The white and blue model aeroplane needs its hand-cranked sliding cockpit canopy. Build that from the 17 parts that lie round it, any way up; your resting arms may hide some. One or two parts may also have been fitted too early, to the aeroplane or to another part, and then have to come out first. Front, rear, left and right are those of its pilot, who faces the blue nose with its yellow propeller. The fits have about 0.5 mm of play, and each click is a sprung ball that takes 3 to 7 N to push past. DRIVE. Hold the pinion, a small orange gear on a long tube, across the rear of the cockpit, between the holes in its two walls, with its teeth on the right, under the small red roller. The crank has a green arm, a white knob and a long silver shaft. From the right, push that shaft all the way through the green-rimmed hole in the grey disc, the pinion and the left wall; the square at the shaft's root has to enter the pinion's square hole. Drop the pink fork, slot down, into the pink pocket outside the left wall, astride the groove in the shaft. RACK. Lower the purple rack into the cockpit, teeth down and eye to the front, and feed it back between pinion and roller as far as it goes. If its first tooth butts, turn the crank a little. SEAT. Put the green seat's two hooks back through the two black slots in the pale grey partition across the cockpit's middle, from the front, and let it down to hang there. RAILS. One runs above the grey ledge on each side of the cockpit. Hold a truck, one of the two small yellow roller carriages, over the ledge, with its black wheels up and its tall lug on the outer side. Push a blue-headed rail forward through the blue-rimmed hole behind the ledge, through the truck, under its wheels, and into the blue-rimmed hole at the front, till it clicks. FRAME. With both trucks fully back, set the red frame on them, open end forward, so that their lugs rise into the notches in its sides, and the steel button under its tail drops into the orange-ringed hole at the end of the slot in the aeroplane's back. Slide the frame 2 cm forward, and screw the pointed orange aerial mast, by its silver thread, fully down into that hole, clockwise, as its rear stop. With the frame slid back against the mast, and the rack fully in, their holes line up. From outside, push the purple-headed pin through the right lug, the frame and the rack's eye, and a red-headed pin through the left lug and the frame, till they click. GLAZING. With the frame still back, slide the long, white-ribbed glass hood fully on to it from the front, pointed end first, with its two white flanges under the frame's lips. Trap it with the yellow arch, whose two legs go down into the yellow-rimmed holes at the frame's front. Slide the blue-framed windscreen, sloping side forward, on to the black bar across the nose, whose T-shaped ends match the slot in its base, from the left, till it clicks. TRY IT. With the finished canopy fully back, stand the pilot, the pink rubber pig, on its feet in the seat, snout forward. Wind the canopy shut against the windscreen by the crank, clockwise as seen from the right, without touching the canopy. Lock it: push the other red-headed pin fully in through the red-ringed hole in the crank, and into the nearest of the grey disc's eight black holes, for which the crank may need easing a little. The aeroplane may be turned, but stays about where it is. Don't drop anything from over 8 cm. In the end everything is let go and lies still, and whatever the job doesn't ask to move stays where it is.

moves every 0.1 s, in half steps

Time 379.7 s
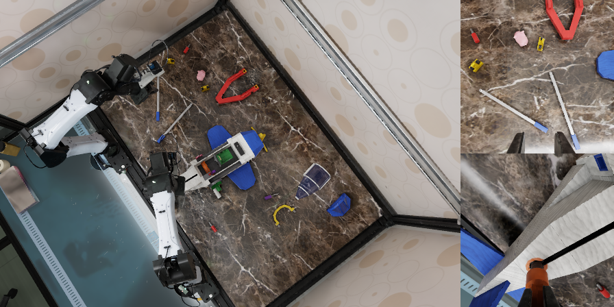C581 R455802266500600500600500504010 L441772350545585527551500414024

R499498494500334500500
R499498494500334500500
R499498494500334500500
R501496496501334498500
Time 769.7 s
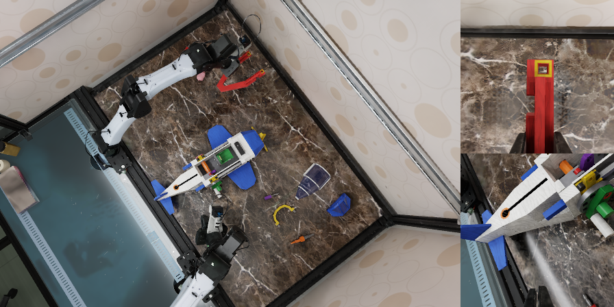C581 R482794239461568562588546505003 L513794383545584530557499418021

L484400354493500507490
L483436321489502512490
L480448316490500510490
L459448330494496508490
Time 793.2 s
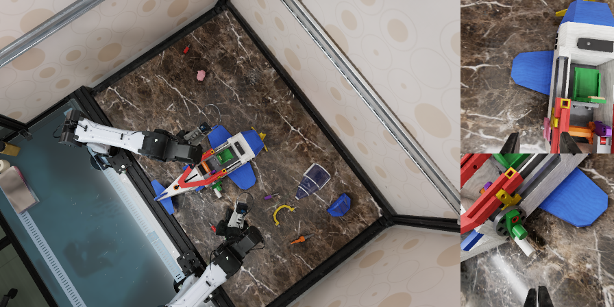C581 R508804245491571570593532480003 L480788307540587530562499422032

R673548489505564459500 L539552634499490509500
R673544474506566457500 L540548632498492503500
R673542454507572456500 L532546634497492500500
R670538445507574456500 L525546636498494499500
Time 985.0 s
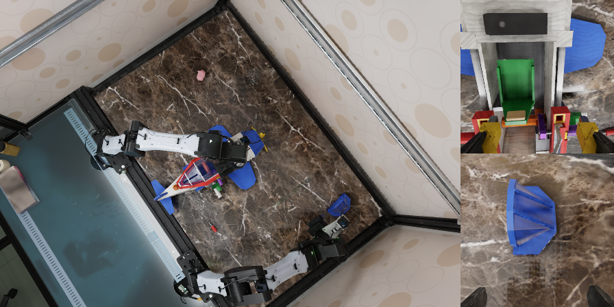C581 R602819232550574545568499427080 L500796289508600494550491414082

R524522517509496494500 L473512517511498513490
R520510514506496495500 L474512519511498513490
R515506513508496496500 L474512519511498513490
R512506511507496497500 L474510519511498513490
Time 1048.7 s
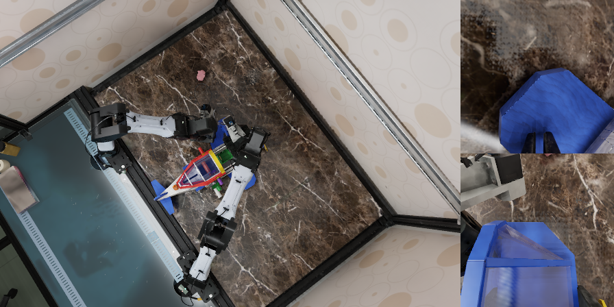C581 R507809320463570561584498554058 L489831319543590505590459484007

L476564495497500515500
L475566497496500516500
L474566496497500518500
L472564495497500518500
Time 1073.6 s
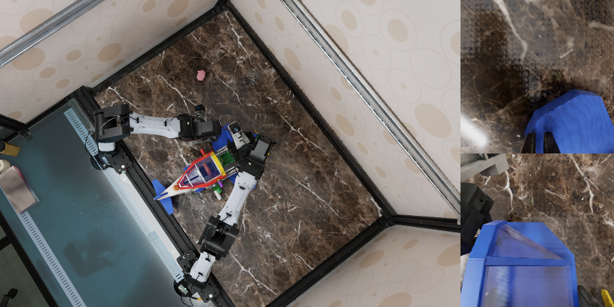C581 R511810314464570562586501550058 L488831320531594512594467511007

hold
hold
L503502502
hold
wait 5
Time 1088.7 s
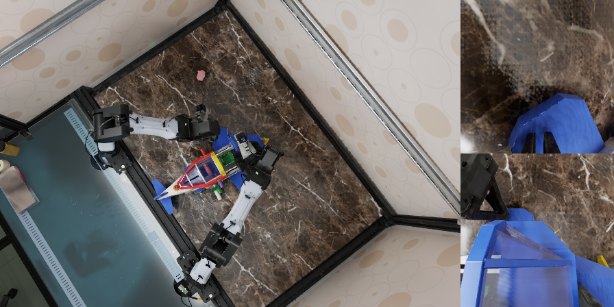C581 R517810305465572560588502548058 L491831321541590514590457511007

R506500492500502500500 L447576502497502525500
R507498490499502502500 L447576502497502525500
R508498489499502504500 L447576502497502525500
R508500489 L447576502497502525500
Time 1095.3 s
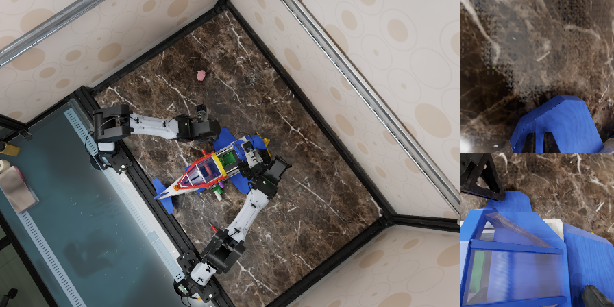C581 R523810297467572562588500547074 L492831321542590514589456511007

R484494501
R484494501
R483494500
R485492497 L498490499
R487492493 L497482500
R492486487500500503500 L494458505
R496484478500500500500 L490436507
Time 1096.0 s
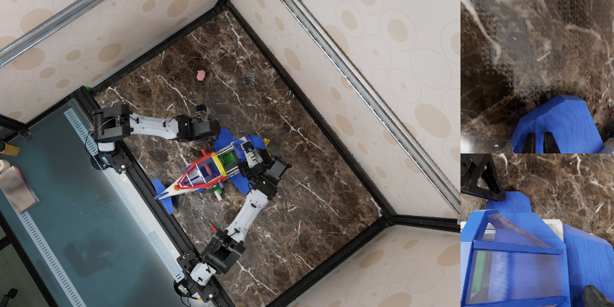C581 R523809297467571562588500547074 L491831321541590514590458511007

R505464462 L479402522
R516448450 L472372536501502496500
R522430432 L472376573502510501500
R519414422 L471400599503520510500
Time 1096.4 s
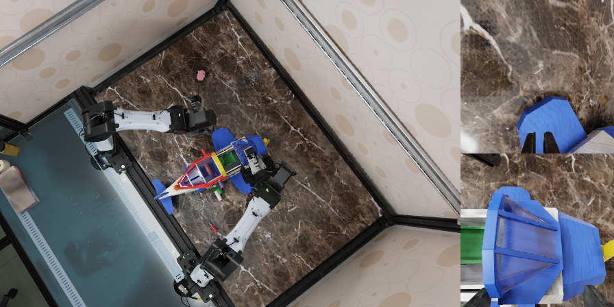C581 R527803289469572562589498546074 L487818329538591516591460511007

R483446404499498504490 L465444618502532521515
R447484386501496506490 L458474620502540531515
R414532369497494508484 L459494616500546534520
R413556374498494506489 L461498612499548536512
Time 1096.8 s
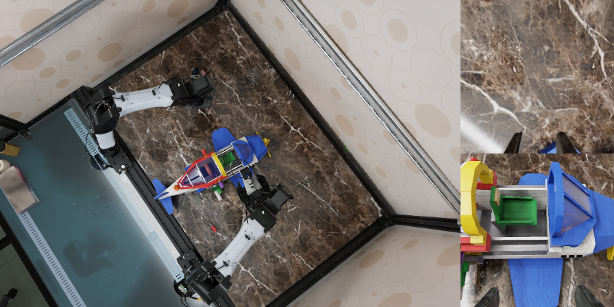C581 R519800270469572561589500546058 L482815353526595514596473499030

R422560385502496504480 L461492612500548534518
R429556390504496501485 L462486615501548533512
R437546403507496500485 L464484602501546530514
R443540415508496499492 L465486590499542529508
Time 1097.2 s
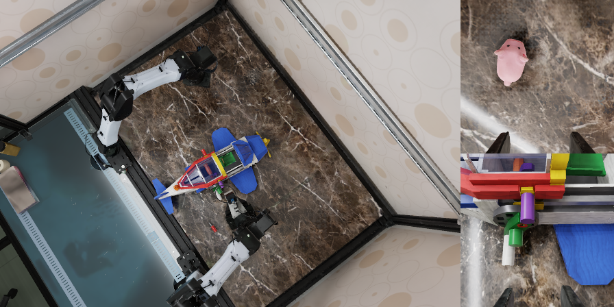C581 R508810251468573561589500546036 L479816374514598512597488481049

R455530439507496500492 L467486563500534524505
R464522454504496501500 L473484545499526519500
R479510478503496502500 L479484519499518512500
R487506488502498504500 L487480508500510507500
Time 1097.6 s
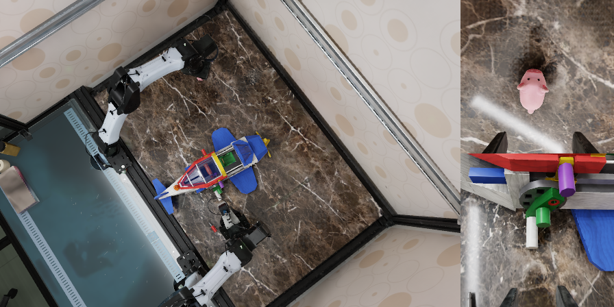C581 R504813244470572562588497547031 L475817381506599510595497469052

R489504495503498507500 L492480501500506503500
R489504495501498508500 L496480502
R488502496499498509500 L499482504
R488504496499500509500 L500480503
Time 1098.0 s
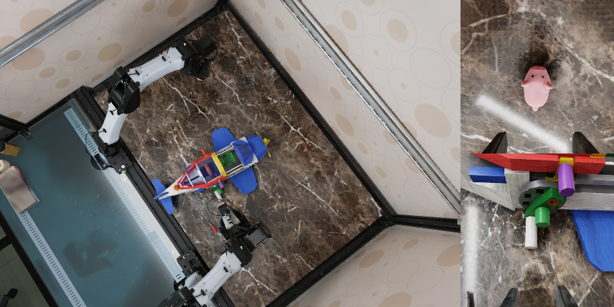C581 R504813244470572563588495547031 L475817381504599510595499467052

R488504496499500509500 L502480504
R488504496499500509500 L502480504
R488504496499500509500 L502480504
R486504495499500509500 L502480504
R486504495499500509500 L502480504
R486504495499500509500 L502480504
R489504495499500509500 L502482504
R489502495499500509500 L502480504
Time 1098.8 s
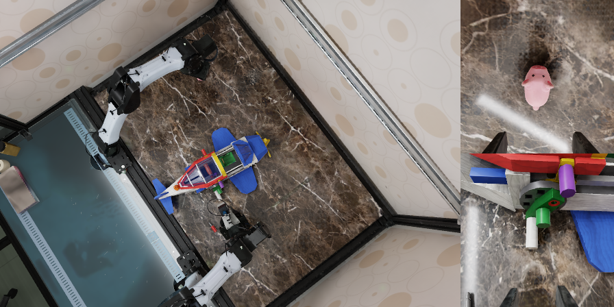C581 R503813244470571563588496547031 L474817381504599509595499467052

R489504495497500508500 L502482504
R489504495497500508500 L504482505
R489504495497500508500 L504482505
R489504495497500508500 L504482505
R489504495497500508500 L502484504
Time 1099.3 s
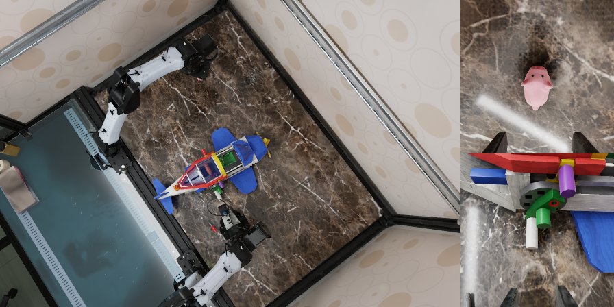C581 R503813244469571563588496548031 L475816381504599510595499467052

R491504496497500508500 L500484503
R491504496497500508500 L500486503
R492504497498500506500 L500486503
R494504498 L502486504
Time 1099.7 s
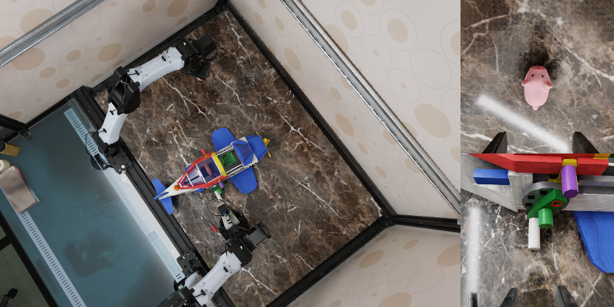C581 R503813244468571563588497548031 L475816381504599510594499467052

R494504498 L500486503
R495504497 L502486504
R495504497 L500488503
R495504497 L500488503
R495504497 L501494506502502497500
R495504497 L500500510502504497500
R495504497 L503514517502510497500
R497504498 L501528523502516497500
R498504499 L501542523501516498500
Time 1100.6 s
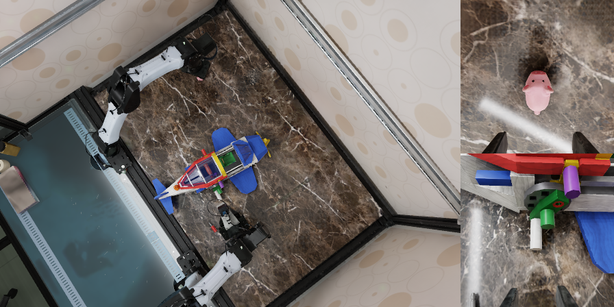C581 R502813244468571563588498548031 L474817383505599510593499463052

L502552518500514497500
L505538511500508497500
L507534507500504497500
L511528508
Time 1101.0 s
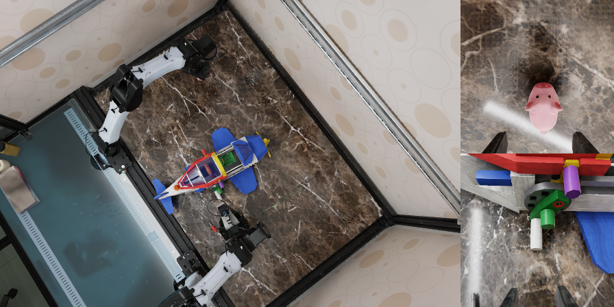C581 R502813244468571563588498548031 L474823385504599510591500459052

L508524506
L505526503
L503524502
L503524502
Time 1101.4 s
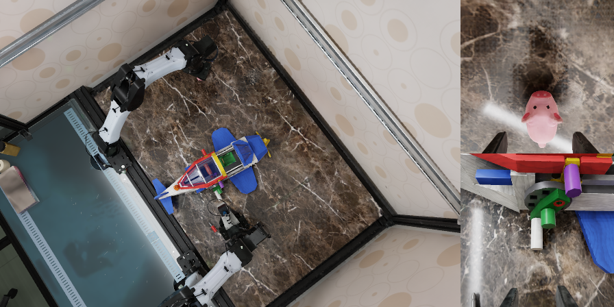C581 R502813244467571562588499548031 L475826385505599510591500459052

L503526502
L503526502
L503522502
L502520501
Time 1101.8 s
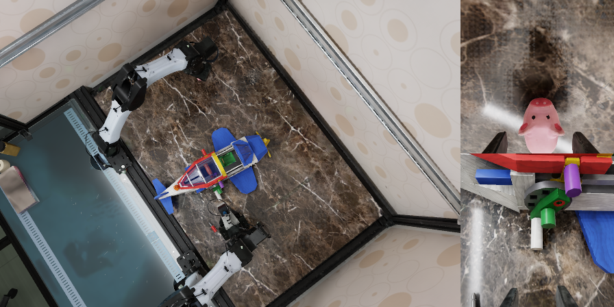C581 R502813244467571562588499548031 L475829385505599510591500459052

L502514501
L500510500
L502508501
L500508500
L500508500
L500508500
L500508500
L498508499
L500508500
L500508500
L498508499
L498508499
L498508499
L500506500
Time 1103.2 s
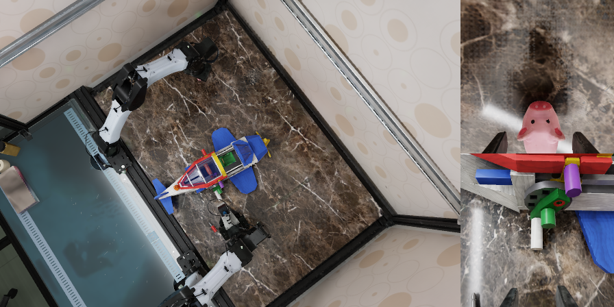C581 R502813244467571562588499548031 L475830385505599511591500458052

L500506500
L500504500
L500504500
L501504498
L501504498
L501504498
L501504498
L501504498
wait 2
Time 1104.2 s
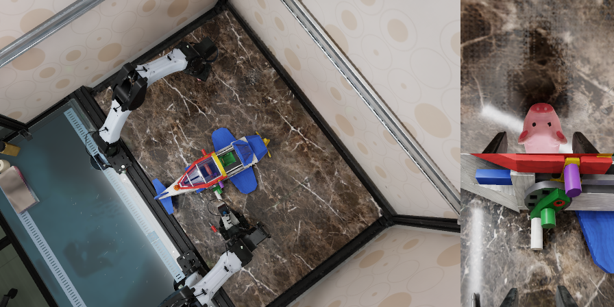C581 R502813244467571562588499548031 L475830386506599510591499459052

hold
hold
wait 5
L498504499
L498510496500502500500
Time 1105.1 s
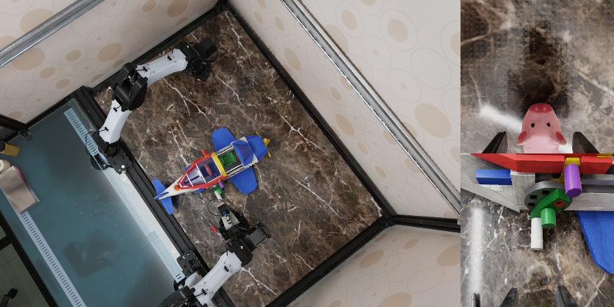C581 R502813244467571562588499548031 L475831385506599510591499459052

L498508496
hold
L503494502
L505494503
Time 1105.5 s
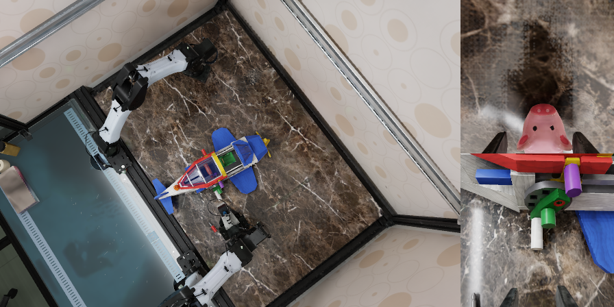C581 R502813244467571562588499548031 L475832385505599509591499458052

L503494502
L503494502
L502494501
L502494501
L503494500
L503494500
L502494501
L502494501
L502492501
L502494501
L503494500
L503494500
L502494501
L502494501
L502492501
L503492500
L502494501
L503494500
L503492500
L502492501
L502494501
L502494501500500500495
L502492501500500500495
L503492500500500500494
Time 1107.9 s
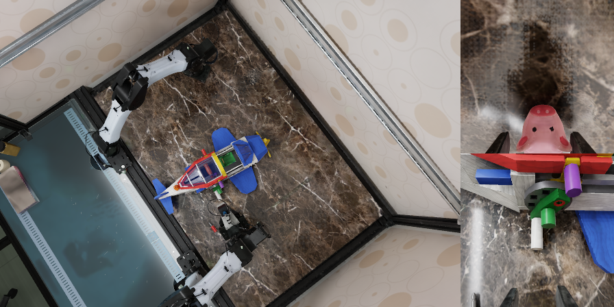C581 R502813244467571562588499548031 L475832385506599509591499458047

L504492501501500498494
L505492503501500498494
L505492503501500498494
L503492502501500498494
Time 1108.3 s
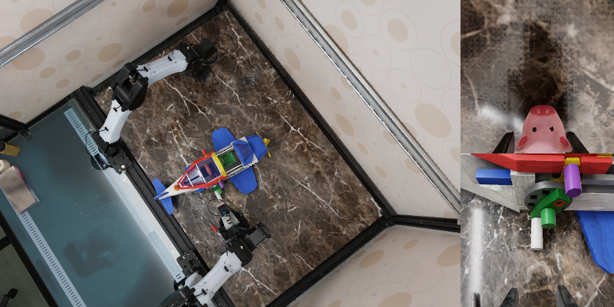C581 R502813244467571562588499548031 L475832385506599509591499458039

L503492502501500498494
L503492502501500498494
L503492502501500498494
L503492502501500498494
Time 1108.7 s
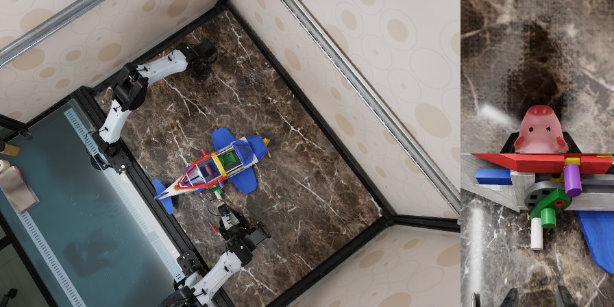C581 R502813244467571562588499548031 L475832385506599509591499458030

L503492502503500500494
L503492502503500500494
L502492501500500500494
L502492501500500500494
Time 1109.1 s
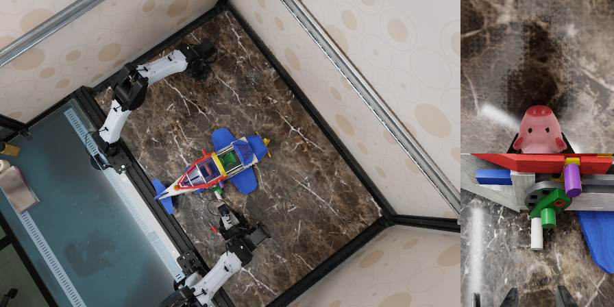C581 R502813244467571562588499548031 L475832385506599509591499458023

L503492502501500498494
L505492503503500500494
L505492503503500500495
L503492502503500500495
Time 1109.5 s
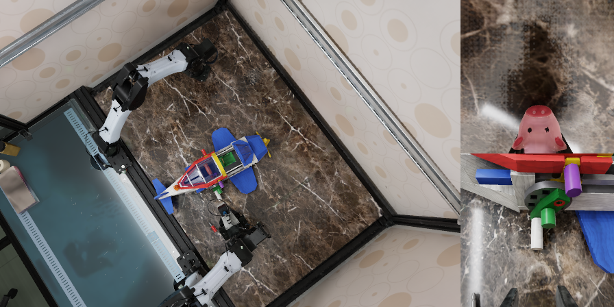C581 R502813244467571562588499548031 L475832385506599509591499458021

L505492503503500500507
L505492503
L503492502
L503492502
L503492502
L503492502
L503492502
L503492502
L505492503
L505492503
L505492503
L504494505
L504494505
L502494504
L502494504
L502494504
L502494504
L502496504
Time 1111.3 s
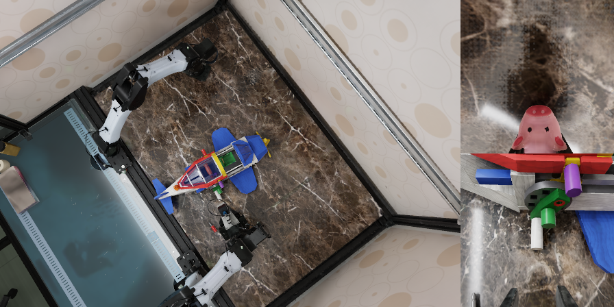C581 R502813244467571562588499548031 L475832385506599510591499458021

L500496503
L500496503
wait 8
L500486497
L501474496
L503444492
L504418488
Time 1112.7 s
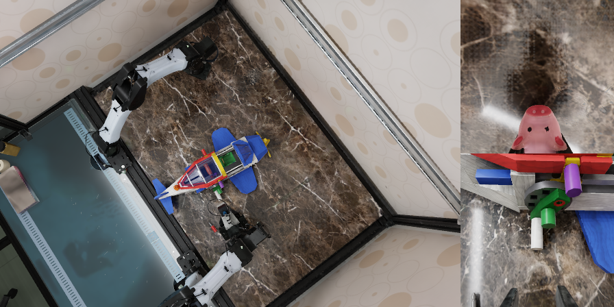C581 R502813244467571562588499548031 L475828386506599510591499458021

L509396460498508499500
L513384431498514499500
L518394385500528500500
L525404358500538500500
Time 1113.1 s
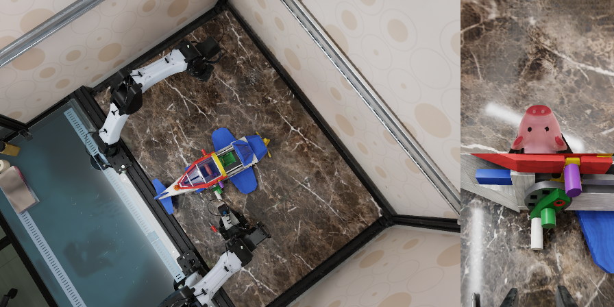C581 R502813244467571562588499548031 L480815377507599510587499451021

L525420345500544500500
L520440342499546502500
L514450347498546503500
L513452352498546503500
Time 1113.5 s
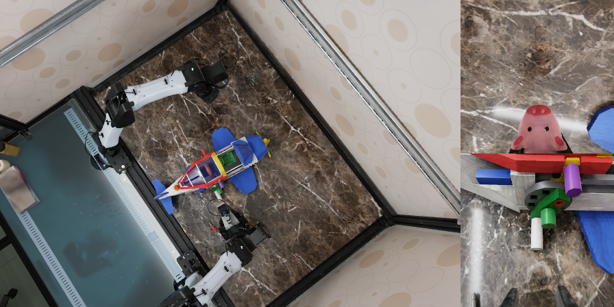C581 R502813244467571562588499548031 L486805352510599509572499431021

L516448354499546502500
L516446354499546502500
L520452362500540500500
L526454374500532497500
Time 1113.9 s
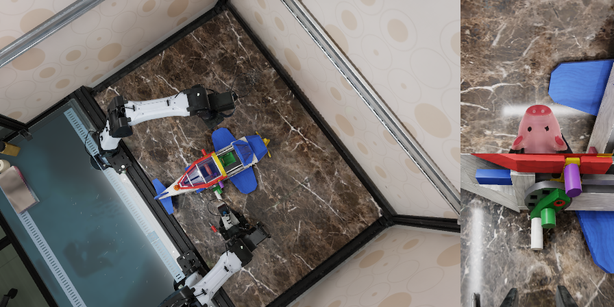C581 R502813244467571562588499548031 L491800328510599506554500416021

L526468391500522497500
L526486405499512502500
L528508417
L529526425499498509500
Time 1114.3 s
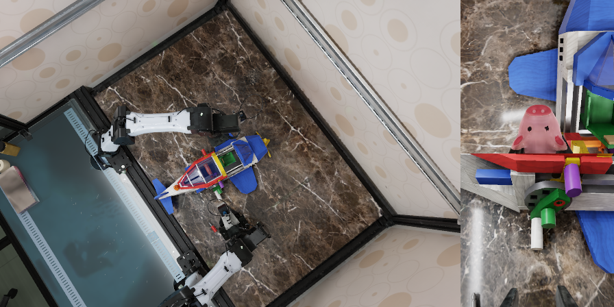C581 R502813244467571562588499548031 L498795312514599505545498411021

L527532428499496509500
L527528431498496506500
L523522440499494504500
L519522450500494503500
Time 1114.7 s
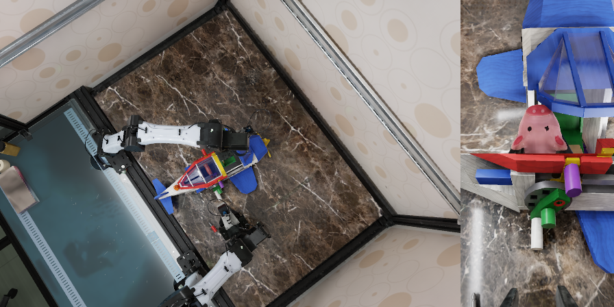C581 R502813244467571562588499548031 L504799301513599505545498411021

L512524462499494504500
L512526469
L510524475
L508522479
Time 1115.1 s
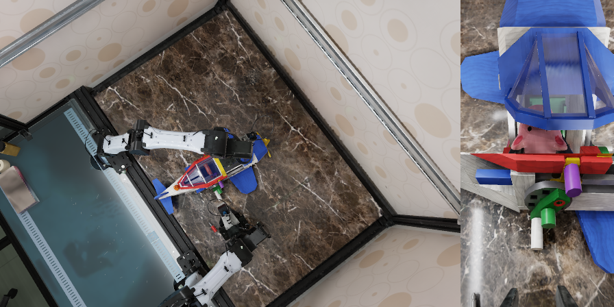C581 R502813244467571562588499548031 L506801296513599504546498411021

L503518482
L503516485
L500514490
L497512493
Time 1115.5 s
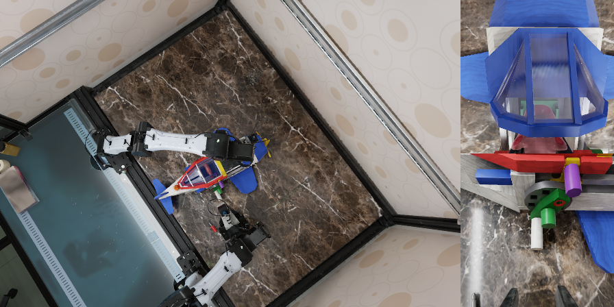C581 R502813244467571562588499548031 L507802294513599504546498411021

L496512495
L495510497
L495510497
L496510495
L496510495
L496512495
L496512495
L496512495
L496512495
L496512495
L496512495
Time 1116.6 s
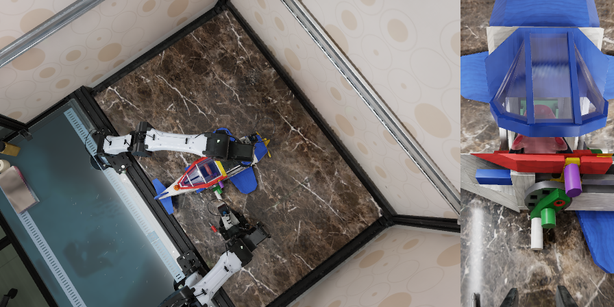C581 R502813244467571562588499548031 L507802294512599504547498412021

L495512497
L497508498
L497504500
L497504500
L497504500
L497504500
L497504500
L497504500
L497504500
L497504500
L497504500
L497504500
L497498500500500500500
L497492500501500498500
L496486502501500496500
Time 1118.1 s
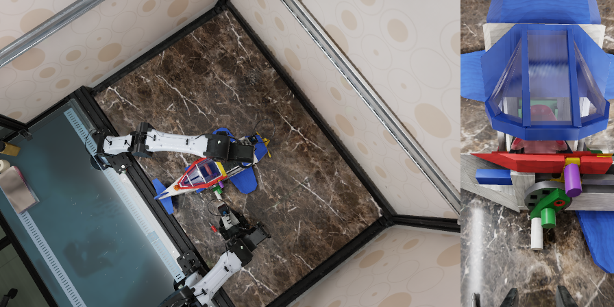C581 R502813244467571562588499548031 L507803294512599505547499412021

L496486502
L496488499
L501484498500500493500
L500486497500502493500
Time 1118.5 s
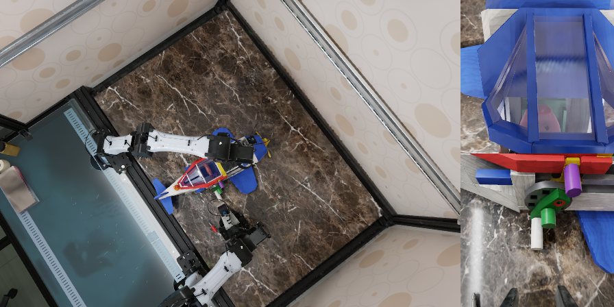C581 R502813244467571562588499548031 L505806294507600506547501412021

L502484497500500490500
L500484497500500490500
L502480497498500489500
L507468497498500486500
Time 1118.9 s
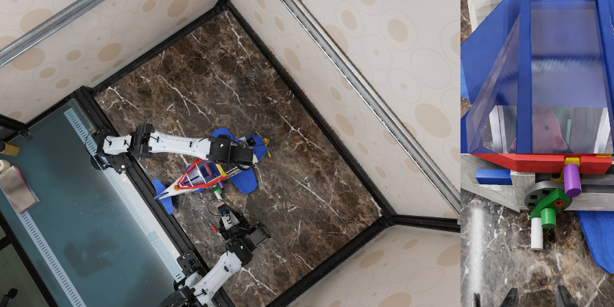C581 R502813244467571562588499548031 L504810294506600506547503412021

L507468497498500486500
L502472497499500487500
L501478496498500489500
L498480496498502489500
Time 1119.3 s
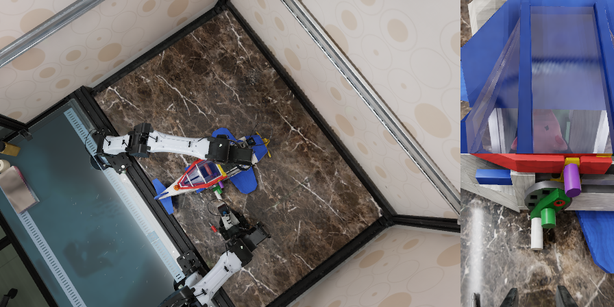C581 R502813244467571562588499548031 L505811294509599506547501412021

L496484495499502492500
L500500500500500500500
L500500500500500500500
hold
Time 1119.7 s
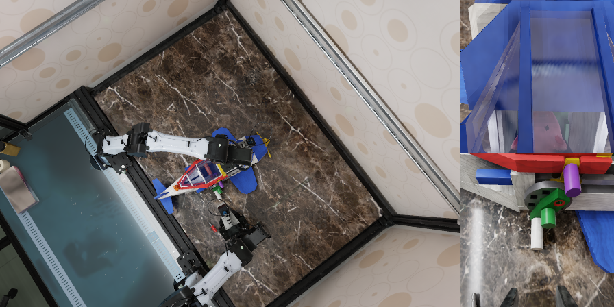C581 R502813244467571562588499548031 L505811294510599506547501412021

hold
hold
L498498499500500500514
L498498499500500500508
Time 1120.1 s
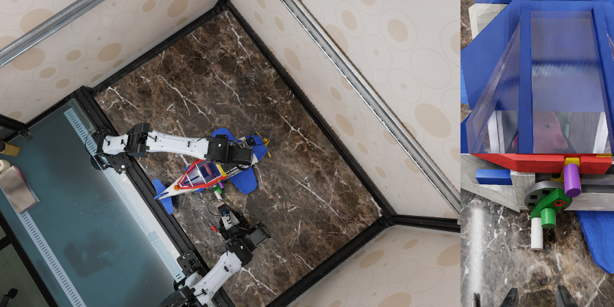C581 R502813244467571562588499548031 L505811294510599506547501412029

hold
hold
hold
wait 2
L500496500500500500505
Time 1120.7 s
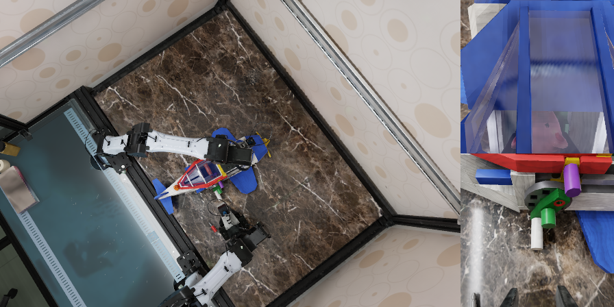C581 R502813244467571562588499548031 L505811294510599506547501412030

L500496500500500500505
L500496500
L500496500
L500496500
L500496500
L500496500
L500496500
L500496500
L500496500
L500496500
L500496500
L500496500
L500496500
L500496500
L500496500
L500496500
L500496500
hold
L500496500
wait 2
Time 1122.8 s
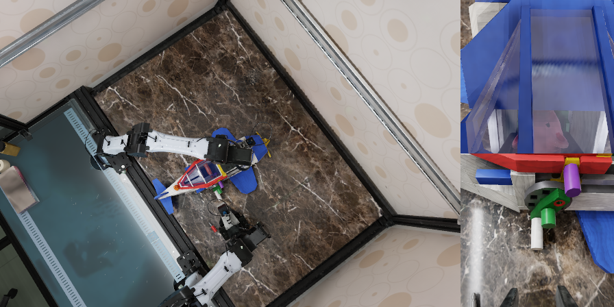C581 R502813244467571562588499548031 L505811294510599506547501412034

hold
hold
hold
L500492500
L501488498
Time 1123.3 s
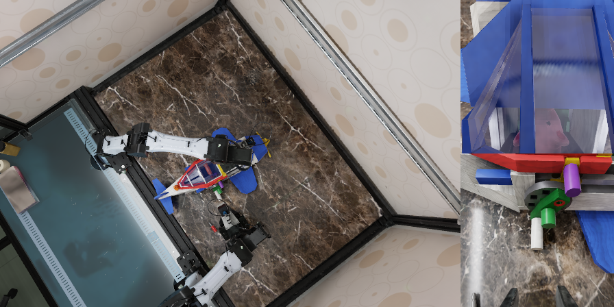C581 R502813244467571562588499548031 L505810294510599506547501412034

L498478499
L498470499
L493456507
L487444515
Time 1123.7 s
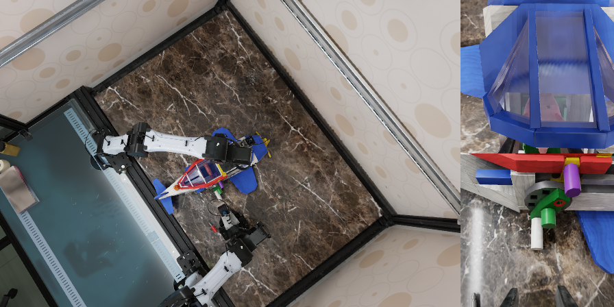C581 R502813244467571562588499548031 L504805294510599506547501412034

L477434533
L467428546
L448428566498502496500
L438424583496502492500
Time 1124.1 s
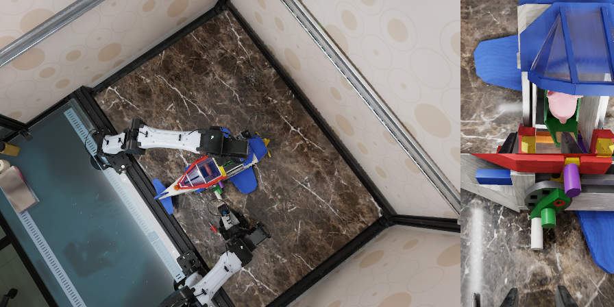C581 R502813244467571562588499548031 L498797300508599507548502412034

L427416561475502480500
L432412530454504467500
L445420490446508459500
L466426466442512454500
